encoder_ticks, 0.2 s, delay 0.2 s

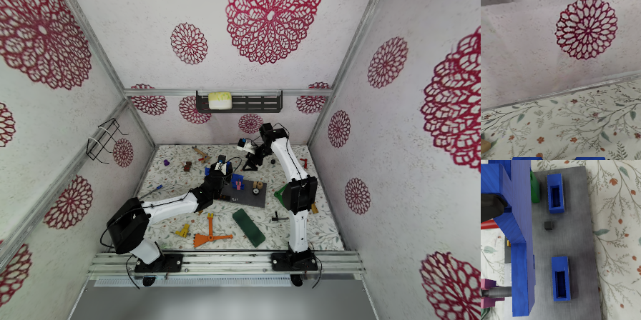R joints 14 120 126 -82 -38 -54, 403 -97 235, 5 62 -78, 96 -24 -13, 86. L joints -49 94 59 25 -39 -2, 387 11 247, 97 -18 -16, -20 -97 -11, 50. Camera -118 -61 887, 64 -1 -77, -1 -100 0
2206,3416,3485,1115,1621,1429,86,1492,3115,2715,2331,1603,2030,50

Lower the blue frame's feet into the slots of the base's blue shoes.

2206,3416,3485,1115,1621,1429,86,1491,3207,2646,2636,1599,2045,8
